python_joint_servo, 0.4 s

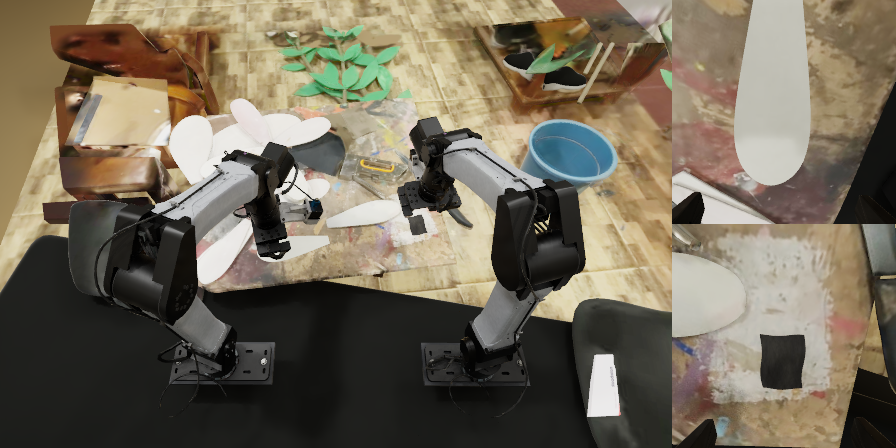R joints 15 100 73 -58 1 5, 325 -176 83, 9 1 -100, 18 -98 1, 79. L joints -20 92 64 -62 1 54, 254 164 80, -1 0 -100, -96 -27 1, 88. Camera -144 6 843, 50 2 -87, 1 -100 -2
right.servo_j([0.265, 1.753, 1.283, -1.012, 0.018, 0.079])
right.gripper.move(0.079)
left.servo_j([-0.358, 1.610, 1.115, -1.089, 0.010, 0.939])
left.gripper.move(0.088)

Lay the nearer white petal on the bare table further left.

right.servo_j([0.268, 1.491, 1.234, -1.230, 0.020, 0.082])
right.gripper.move(0.095)
left.servo_j([-0.354, 1.363, 1.109, -1.343, 0.016, 0.943])
left.gripper.move(0.095)
